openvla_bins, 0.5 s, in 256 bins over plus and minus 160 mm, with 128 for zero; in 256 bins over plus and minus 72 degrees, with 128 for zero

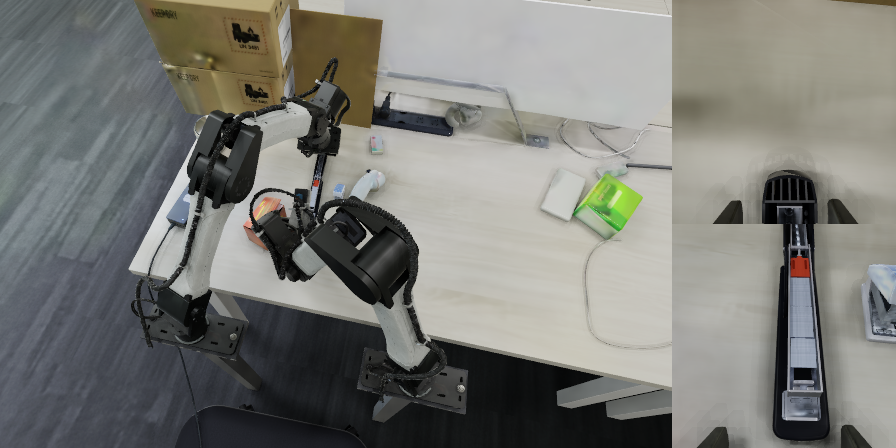R -73 -5 975, 10 -42 90, 99 9 -7, 57. L -36 -204 1073, 6 5 100, 99 13 -7, 43. Camera 855, 0 -50 -86

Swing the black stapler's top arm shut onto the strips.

126 129 128 128 128 127 156 128 128 128 128 128 128 118
